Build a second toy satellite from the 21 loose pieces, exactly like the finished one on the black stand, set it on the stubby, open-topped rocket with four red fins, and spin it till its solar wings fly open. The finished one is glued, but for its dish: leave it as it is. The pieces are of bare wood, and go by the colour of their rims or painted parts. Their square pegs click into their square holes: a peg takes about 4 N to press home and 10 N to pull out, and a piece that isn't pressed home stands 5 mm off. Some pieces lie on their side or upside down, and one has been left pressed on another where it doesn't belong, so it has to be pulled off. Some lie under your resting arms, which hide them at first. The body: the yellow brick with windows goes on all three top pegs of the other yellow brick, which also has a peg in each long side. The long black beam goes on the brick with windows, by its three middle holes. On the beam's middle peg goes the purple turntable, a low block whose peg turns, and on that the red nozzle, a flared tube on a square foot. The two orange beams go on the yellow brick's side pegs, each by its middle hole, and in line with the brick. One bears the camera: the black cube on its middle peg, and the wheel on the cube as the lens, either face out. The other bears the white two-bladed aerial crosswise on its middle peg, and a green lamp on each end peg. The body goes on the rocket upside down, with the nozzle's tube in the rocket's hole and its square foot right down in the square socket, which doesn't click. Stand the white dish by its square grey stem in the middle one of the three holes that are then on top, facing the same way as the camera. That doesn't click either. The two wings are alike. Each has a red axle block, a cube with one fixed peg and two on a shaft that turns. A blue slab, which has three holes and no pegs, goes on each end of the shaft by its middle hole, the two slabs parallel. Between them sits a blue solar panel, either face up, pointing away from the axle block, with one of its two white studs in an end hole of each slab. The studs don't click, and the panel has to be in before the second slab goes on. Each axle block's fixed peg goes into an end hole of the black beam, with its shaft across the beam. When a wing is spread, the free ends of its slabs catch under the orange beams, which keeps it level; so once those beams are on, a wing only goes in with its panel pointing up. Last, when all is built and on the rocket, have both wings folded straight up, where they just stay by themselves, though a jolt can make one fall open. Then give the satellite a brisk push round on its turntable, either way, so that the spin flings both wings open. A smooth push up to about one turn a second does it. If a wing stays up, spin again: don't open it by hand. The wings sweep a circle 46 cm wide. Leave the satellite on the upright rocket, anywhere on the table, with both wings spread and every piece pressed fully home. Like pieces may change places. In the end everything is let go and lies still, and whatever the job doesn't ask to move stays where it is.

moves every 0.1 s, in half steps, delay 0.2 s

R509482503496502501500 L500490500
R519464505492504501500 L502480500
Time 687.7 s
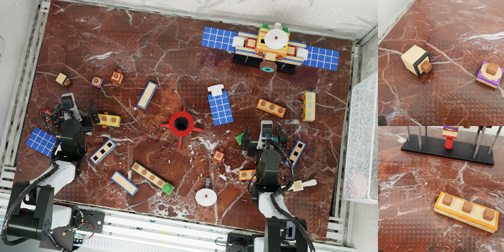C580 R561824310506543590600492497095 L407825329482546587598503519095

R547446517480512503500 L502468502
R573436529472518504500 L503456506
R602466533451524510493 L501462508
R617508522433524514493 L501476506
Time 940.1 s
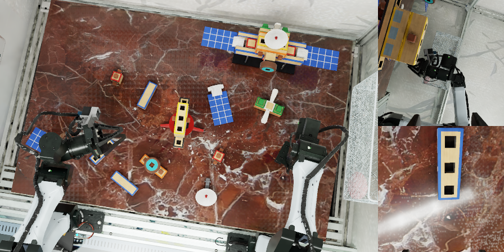C580 R584818282508600498586492449054 L455782297595505530494405532039

R524530535506496511500
R507516517505496509500
R501508508505496507500
R498506500503498508500
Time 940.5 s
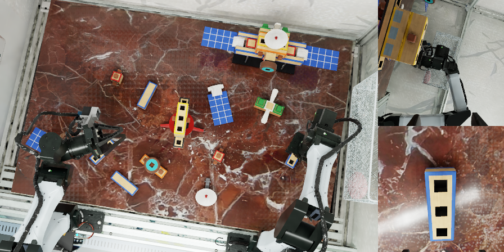C580 R590826288503600498586496449054 L455782297595505530494405532039

R495508497501498506500
R493508493499498508500
R490508489497498509500
R490508487497498509500
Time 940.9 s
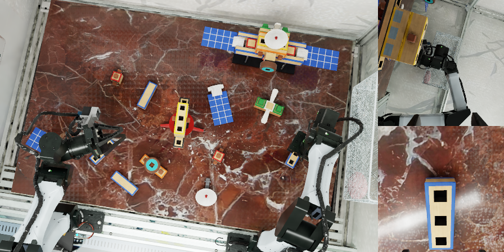C580 R591826289504600501586497449054 L455782297595505530494405532039

R488508488495498509500
R488508488495500509500
R488508488495500509500
R488506488497500507500
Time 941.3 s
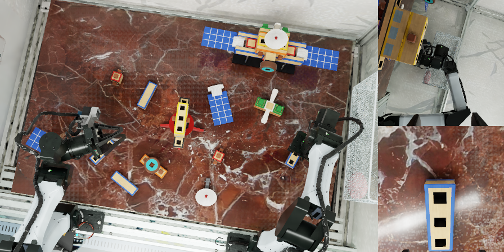C580 R591826289503600501586498450054 L455782297595505530494405532039

R490504489
R493502493
R498496498
R500496500
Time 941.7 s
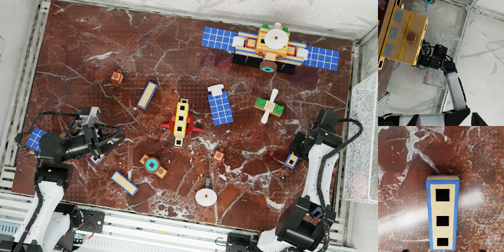C580 R590828288501600500586499450054 L455782297595505530494405532039

R500496500
R500496500
R500496500
R502496500
R502496500
R502496500
R502496502
R502496502
hold
R502496502
R502496502
R500496502
R500496502
hold
R500512502
R500526502
R500546502
R500562502
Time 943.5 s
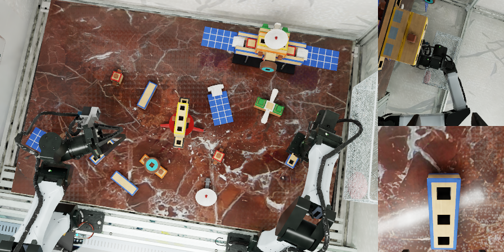C580 R590828288500600499586500450054 L455782297595505530494405532039

R501566504
R503566508
R503560508
R503550508
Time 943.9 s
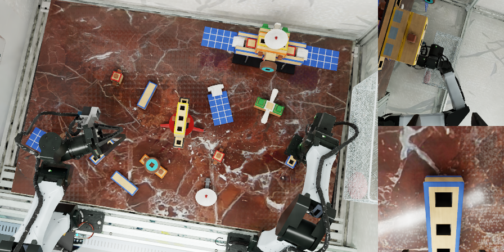C580 R590834287500600500586500450054 L455782297595505530494405532039

R501538504
R500530502
R500528498496500503494
R498528498496500503494
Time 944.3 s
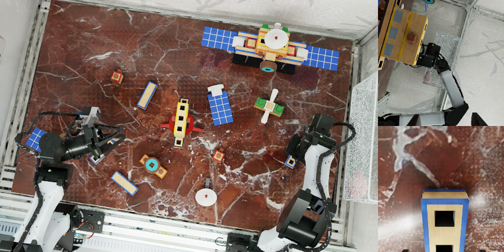C580 R590837288501600501586500450054 L455782297595505530494405532039

R497526496
R497526496
R497522494
R499514496
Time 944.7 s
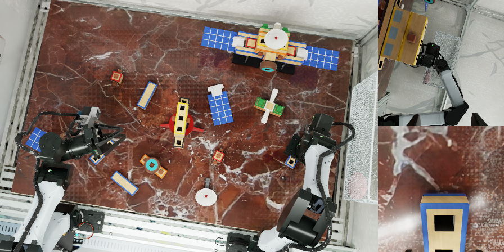C580 R590839288501600501586500450049 L455782297595505530494405532039

R500506500500500500492
R500502502500500500492
hold
hold
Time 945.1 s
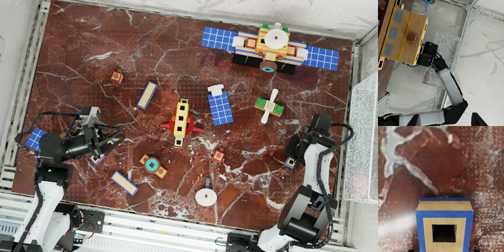C580 R590841288500600500586500450041 L455782297595505530494405532039

hold
hold
R500498500500500500460
R500498500500500500460
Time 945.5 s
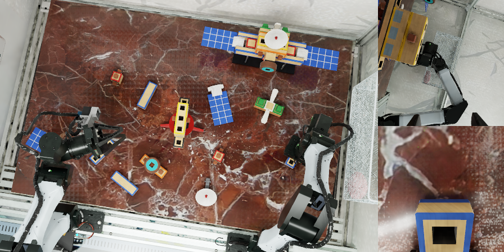C580 R590841288500600500586500450041 L455782297595505530494405532039

R500498500500500500470
R500498500500500500470
R500498498500500500470
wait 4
R497466505502496498490
R492436511506494497490
R474420514506478497490
R460410516508464497490
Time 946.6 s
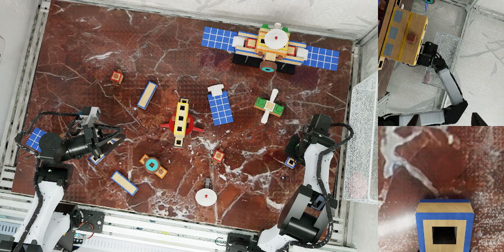C580 R590840288500600499587500450031 L455782297595505530494405532039

R428432507504440497490
R409460498498424500490
R398480496496412501490
R398490496496406499490
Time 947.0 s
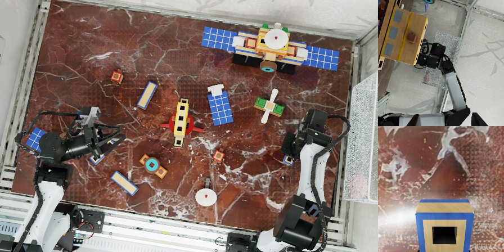C580 R581830291501600502596500472031 L455782297595505530494405532039

R409496498498410498490
R417496503502416500490
R444504503502438500490
R462512504502454500490
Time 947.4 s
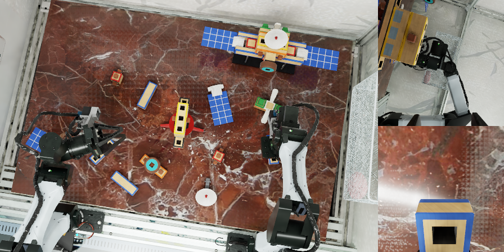C580 R566831290500600499598500518031 L455782297595505530494405532039

R480520503502474500490
R490528504504484499490
R495530505502492500490
R495530505
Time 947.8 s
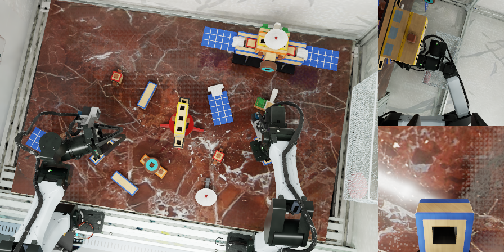C580 R562833290500600498594501534031 L455782297595505530494405532039

R495520509
R495514507
R495508505
R494506503
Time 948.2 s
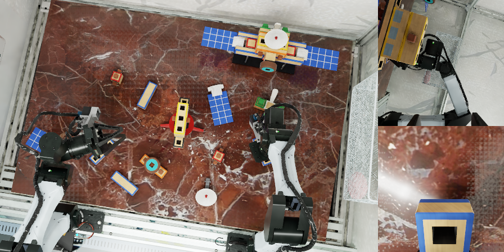C580 R562836290500600498593501535031 L455782297595505530494405532039

R494506501
R494506499
R496506499
R498504498
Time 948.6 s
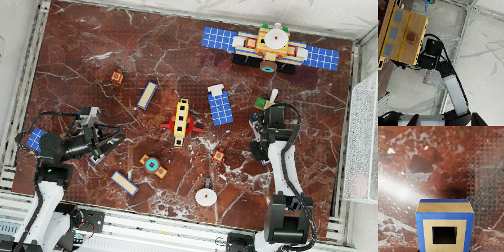C580 R561837290500600499593500536031 L455782297595505530494405532039

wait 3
R500506500
R500514500
R500520500
R500522500
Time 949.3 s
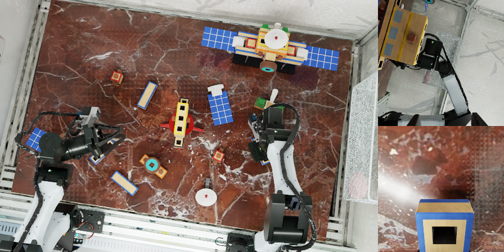C580 R561838290500600499593500536031 L455782297595505530494405532039

R501518504
R501512504
R501506506
R501506504
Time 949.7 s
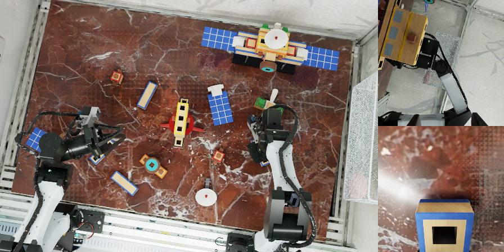C580 R561841290500600498593501536031 L455782297595505530494405532039

R501506504
R501506506
R501506504
R501506504
R501504504
R501506504
R501506504502500500518
R501504504502500500518
R501504504502500500516
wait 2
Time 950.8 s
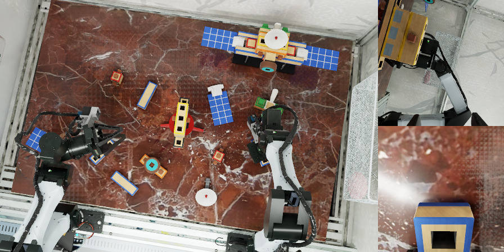C580 R561842290500600498593500537047 L455782297595505530494405532039

hold
R499470506502502500500
R497442509504504501500
R485430506497514505500
R470422505489524508500
R443424499476542514500
R424436490464556518500
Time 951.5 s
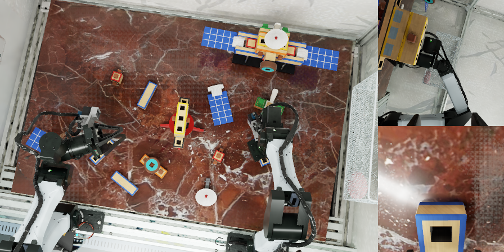C580 R560836293500600499594500534047 L455782297595505530494405532039

R408452480450570518500
R402460469440580515500
R402460467434584508500
R404454466434586502500
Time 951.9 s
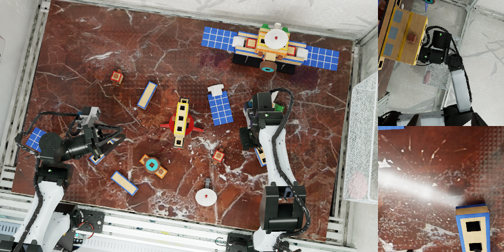C580 R547829297491599486599510509047 L455782297595505530494405532039

R413464463435578496506
R425474457436570492506
R446488452446554492505
R462498451456540491500
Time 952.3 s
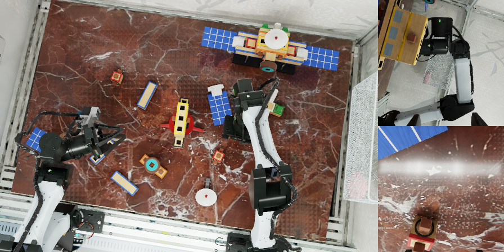C580 R533828297482592466596509473052 L455782297595505530494405532039

R480490461471528494500
R487482472481518497500
R492478475488512500500
R494476475492508499500
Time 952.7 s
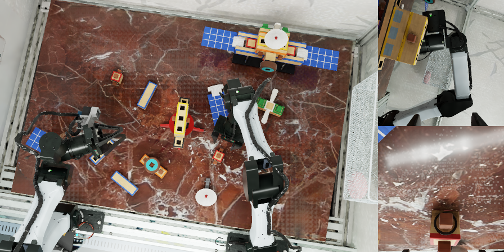C580 R528829294479588458591502459054 L455782297595505530494405532039

R496476476492506499500
R497472482496504501500
R498470488
R498470488
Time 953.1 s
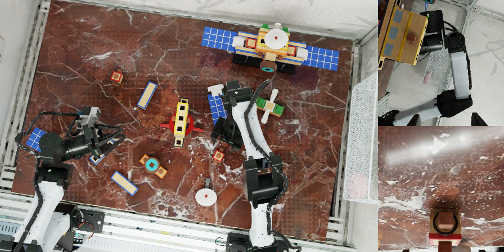C580 R528830292479587456590500457054 L455782297595505530494405532039

R498470488
R498470488
R498472488
R500476488
R500486490
R501496492
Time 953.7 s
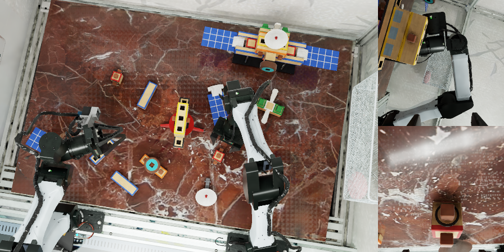C580 R527827292478587457590502456054 L455782297595505530494405532039

R501502496
hold
hold
hold
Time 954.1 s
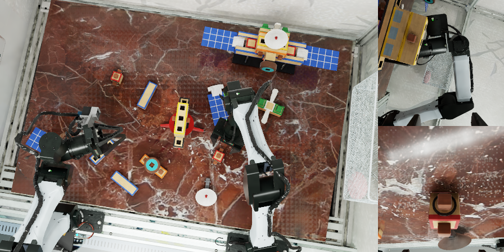C580 R527826291478587456590500456054 L455782297595505530494405532039

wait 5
R497516494
R494530489498502498500
R489544483
R482550487
R481548493509502503500
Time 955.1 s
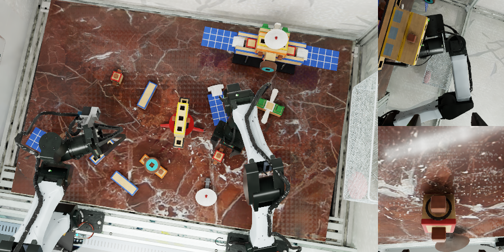C580 R527830287479585452589497455054 L455782297595505530494405532039

R482542501512502502500
R485528510515502504500
R486518514515502504500
R489506518515502504500
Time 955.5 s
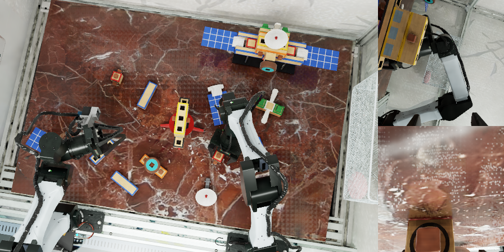C580 R526838283479584450589496455054 L455782297595505530494405532039

R491498518512500502500
R493494517510500502494
R492492515510500502494
R494492515510500502500
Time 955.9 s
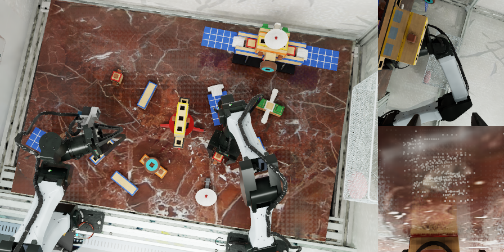C580 R525839283479585451589497455052 L455782297595505530494405532039

R494492515510500502500
R496492513509500503500
R497496507
R499500504502500500492
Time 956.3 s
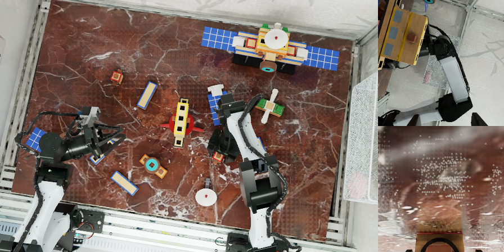C580 R525839284478586455589499455049 L455782297595505530494405532039

R498500502500500500492
hold
hold
hold
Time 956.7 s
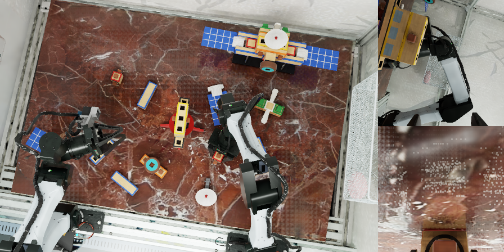C580 R524838285478587455589500455041 L455782297595505530494405532039

hold
R500500500500500500460
R500500500500500500460
R500500500500500500470
R500500500500500500470
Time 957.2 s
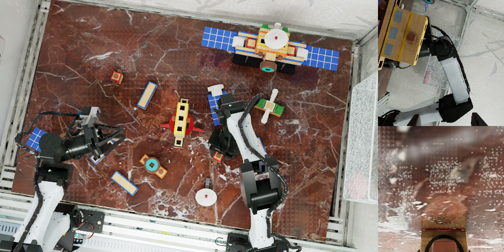C580 R524838285478587455589500455031 L455782297595505530494405532039

R500500500500500500470
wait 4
R505476503502500502490
R509450507505500503490
R523434505516498514490
R536426496526498524490
R559440491546494533490
R570462495561490541490
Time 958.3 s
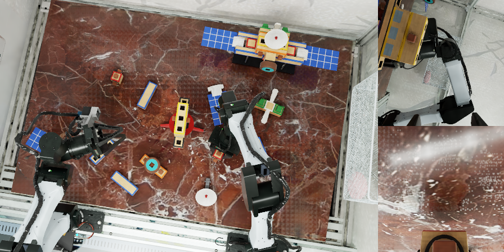C580 R526831286473589462589508455031 L455782297595505530494405532039

R574482507579484538490
R570488523592480534490
R568488532603474525490
R567484538610472515490
